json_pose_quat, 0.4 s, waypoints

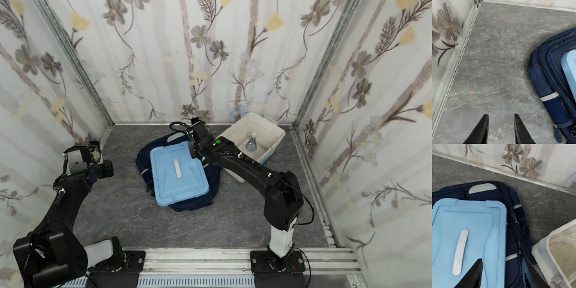R 397 5 226, 69 24 -69, 35 -94 2, 45. L 327 401 162, 68 13 -72, 19 -98 1, 30. Camera -134 -64 880, 63 -1 -77, 0 -100 1
{"right": {"position": [0.397, 0.005, 0.226], "rotation": [0.062, -0.903, -0.165, -0.392], "gripper": 0.045}, "left": {"position": [0.327, 0.401, 0.162], "rotation": [0.033, -0.922, -0.090, -0.374], "gripper": 0.030}}

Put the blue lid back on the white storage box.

{"right": {"position": [0.375, 0.076, 0.222], "rotation": [0.063, -0.886, -0.141, -0.436], "gripper": 0.044}}
